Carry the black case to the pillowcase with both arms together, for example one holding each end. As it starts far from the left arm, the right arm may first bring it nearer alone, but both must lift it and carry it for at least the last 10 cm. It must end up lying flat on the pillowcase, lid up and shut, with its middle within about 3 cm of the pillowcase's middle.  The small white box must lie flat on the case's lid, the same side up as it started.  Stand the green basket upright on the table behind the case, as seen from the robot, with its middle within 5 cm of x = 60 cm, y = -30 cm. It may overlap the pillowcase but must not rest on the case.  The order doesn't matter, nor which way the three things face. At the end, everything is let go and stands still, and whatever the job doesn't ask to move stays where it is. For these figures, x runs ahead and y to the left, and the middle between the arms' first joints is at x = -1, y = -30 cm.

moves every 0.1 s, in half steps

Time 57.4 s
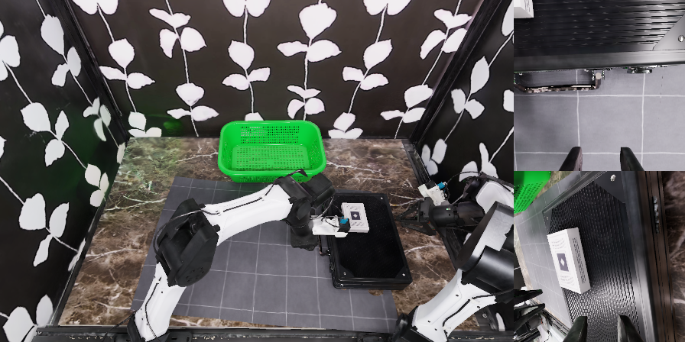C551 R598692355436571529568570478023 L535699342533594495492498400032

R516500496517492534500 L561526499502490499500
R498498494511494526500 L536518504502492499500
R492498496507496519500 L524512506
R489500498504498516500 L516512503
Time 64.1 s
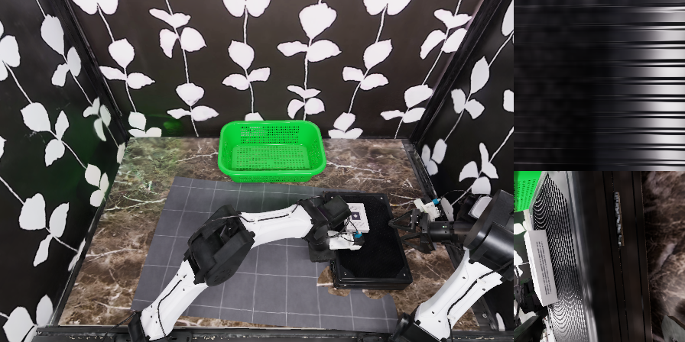C551 R600708355425557532556582486092 L549718342535594500497501400011

L489504493495498504490
L489504493495498504490
L489504493495498504490
L489504493495498504490
L489504493495498504490
L489504493495498504490
L492486495491498503490
L493470498484498504490
L498452501481498501490
L502438499476500498490
L504428501472498493490
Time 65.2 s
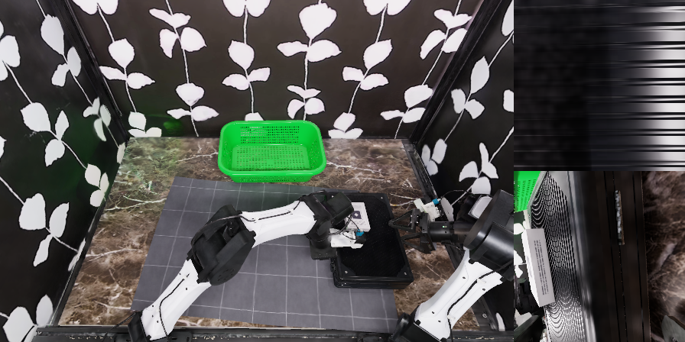C551 R600708355425557532556582486092 L549716342532595496496497400011

L505418502469498492490
L508418504471496489490
L510418503472496489490
L509426501478496487490
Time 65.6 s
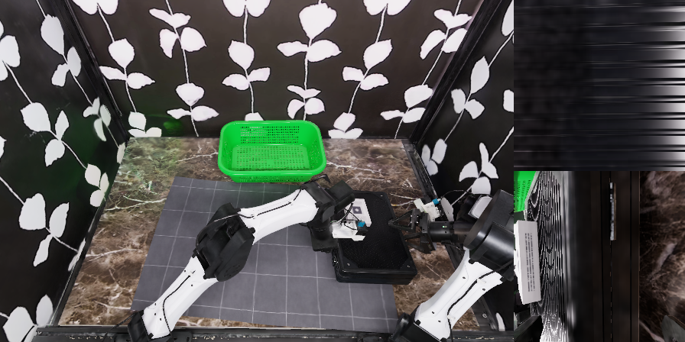C551 R600708355425557532556582486092 L549711343531594487496488401011

L511432500483496487490
L511440500486496486490
L511442500488496485490
L511446500488496485490
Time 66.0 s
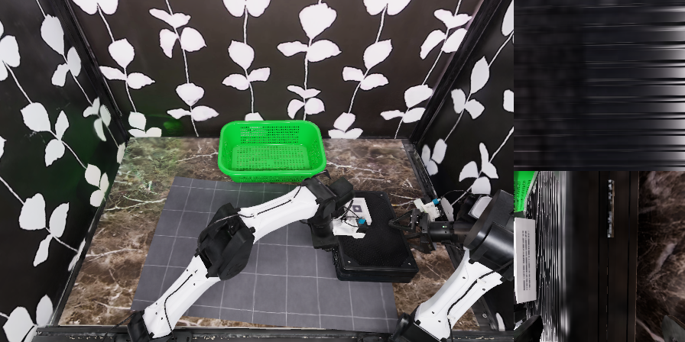C551 R600708355425557532556582486092 L549710343530594484496485401011

L511446500490496484490
L511446500491496486490
L511446500491496486490
L511446500491496486490
L511446500491496486490
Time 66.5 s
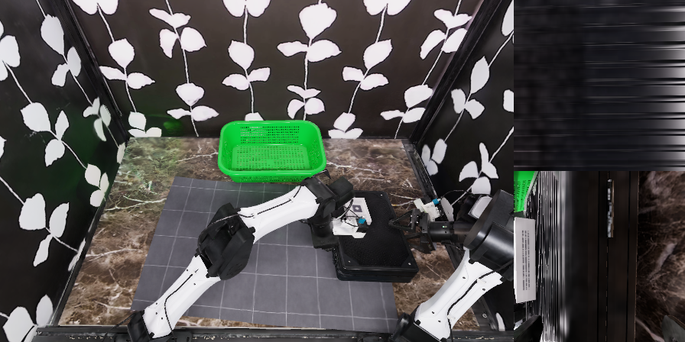C551 R600708355425557532556582486092 L549709343530594484496484401011

R487502500501502515500 L511446500490496484490
R474502499501504525500 L511446500490496484490
R474502499501504525500 L511446500491496486490
R472494500501502519500 L510448498491496486490
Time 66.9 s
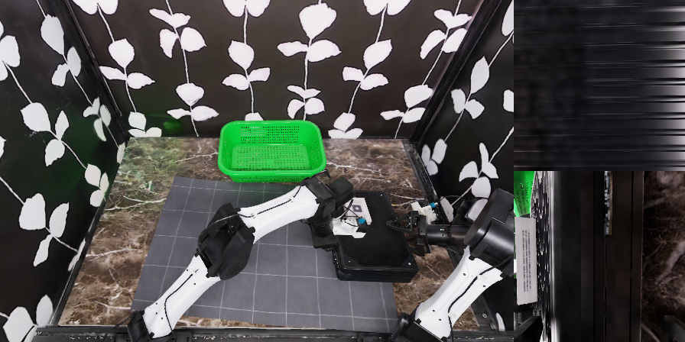C551 R598709354421551533548586484092 L549709343530594484496484401011

R475490501502500510500 L511446500490496484490
R475490501502500506500 L511448500490496484490
R479492501 L511448500490496484490
R483490506 L510448498491496486490
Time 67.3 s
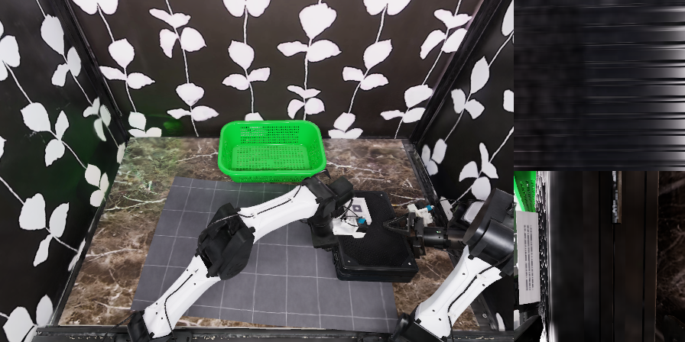C551 R595709354418546534543589483092 L549709343530594484496484401011

R484490510504500499500 L510448498491496486490
R482490509 L510448498491496486490
R484488508 L510448498491496486490
R488488507505500496500 L511448500491494486490
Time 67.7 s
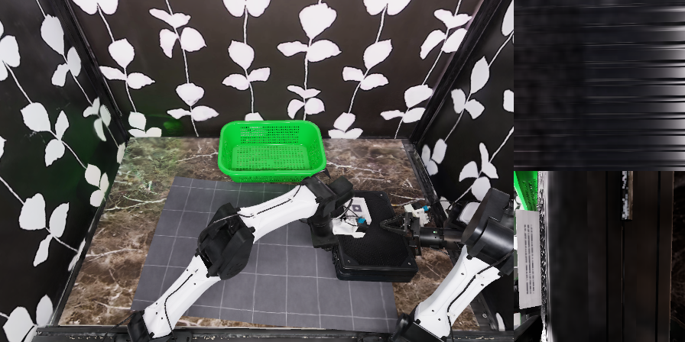C551 R592709354417544534541590483092 L549709343530594483496484401011

R495490508504500494500 L512450498491496486490
R498492507504500494500 L515454499493496486490
R502494506504498492500 L517458500495496485490
R504494505503498490500 L519460499495496485490
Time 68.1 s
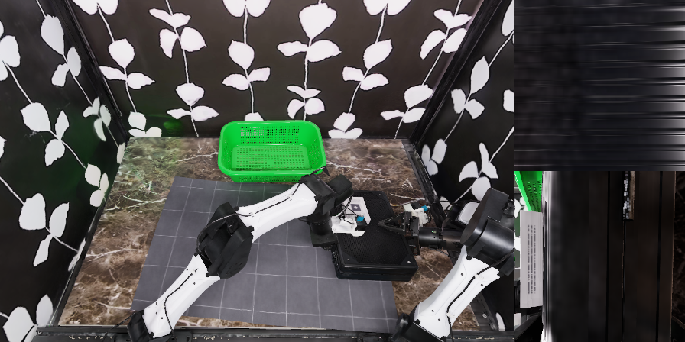C551 R591709354417543535539590483092 L548708343530594482496482402011

R504496505503498490500 L517460500496496484490
R504496505503498490500 L517460500496496484490
R504496505503498490500 L517460500496496484490
R504496505503498490500 L519460499496496484490
R504496505503496490500 L517460500496496484490
R503496503503496490500 L517462500497498486490
R503498501502498493500 L515462501498498488490
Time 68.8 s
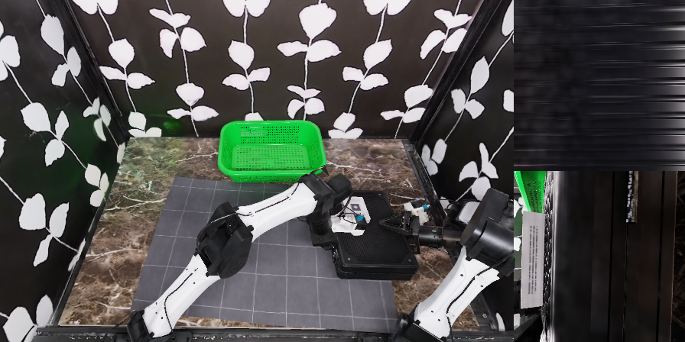C551 R591708355417544535541590483092 L549708343531593481497480402011

R503498501502498495494 L515462501500498487490
R503500501502498495494 L515462501500498487490
R502500499501498496488 L515462501500498487490
R504504499500498494488 L515462501500498487490
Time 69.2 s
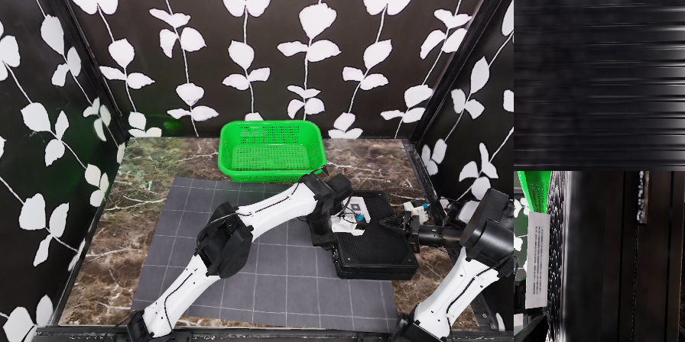C551 R591707355417543536540590484083 L549708343531593480497480402011

R504506499500498494488 L515462501500498487490
R506508498499496492488 L515464501500498487490
R506508498499496492494 L515464501500498489490
R506508498501496491494 L515466499500498489490
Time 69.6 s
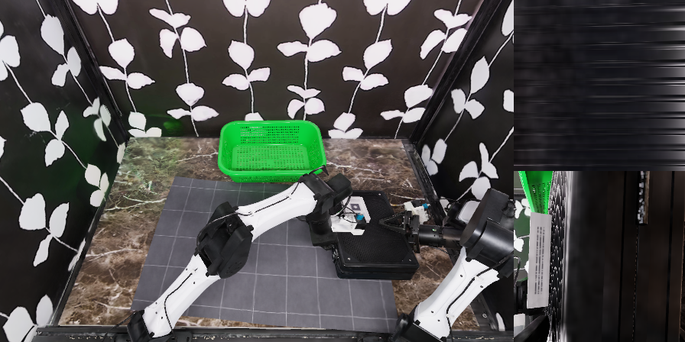C551 R591707355417543536540590484081 L549708343532593480497480402011

R506508498501496491494 L513466500500498489490
R506508498501496491504 L515466499500498489490
R506508498501496491500 L513466500501498491490
R506508498501496491500 L513466500501498491490
R505508496501496491500 L513466500500498489490
R504508499502496493500 L513466500500498489490
R504508499502496493500 L513466500501498491490
R504508499502496493500 L513466500501500491490
R504508499502496493500 L513466500501500491490
R504508499502496493500 L513466502503500490490
R504508499502496493500 L513466502502500489490
R504508499502496493500 L515466501502500489490
R504508499502496493500 L513466502503500490490
R504508499502496493500 L513466500501500491490
R504508499502496493500 L513466500501500491490
R504508499502496493500 L513466502503500490490
R504508499502496493500 L515466501502500489490
R504506499502496493500 L515466501502500489490
R504506499502496495500 L513466502503500490490
R504506499501496496500 L513466500501500491490
R495478504516502503500 L519466493510502486490
